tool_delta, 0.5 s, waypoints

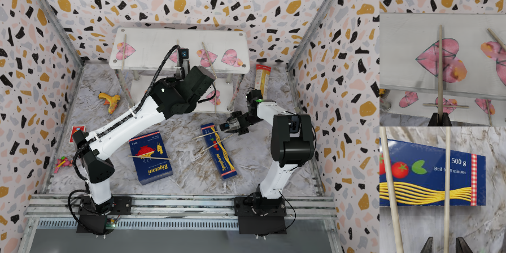R 179 903 459, -59 81 6, -32 -30 90, 23. L -21 595 502, -10 44 89, 100 3 9, 5. Camera 946, 1 89 46, 100 -1 0

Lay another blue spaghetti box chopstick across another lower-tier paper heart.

R495500505500499500477 L501492485504498501518
